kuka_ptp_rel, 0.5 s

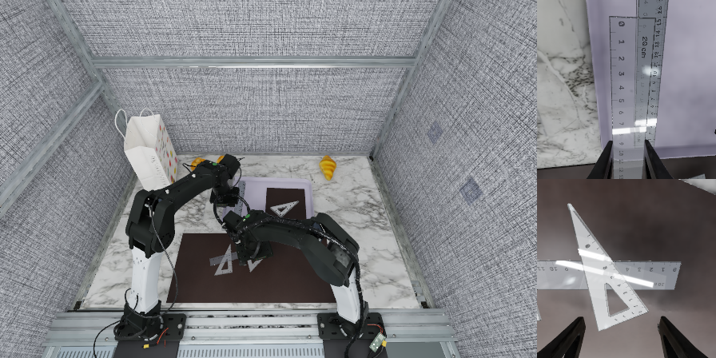R joints 56 113 79 -55 1 39, 207 -7 30, 0 0 -100, 28 -96 0, 69. L joints -27 123 102 -59 0 -23, 405 99 70, 14 -7 -99, -7 -100 6, 27. Camera -126 -52 876, 64 0 -77, -1 -100 0

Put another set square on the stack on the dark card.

R: PTP_REL {A1 0.03, A2 0.05, A3 -0.24, A4 0.24, A5 0.00, A6 0.00}
R: GRIP(69.6)
L: GRIP(15.7)
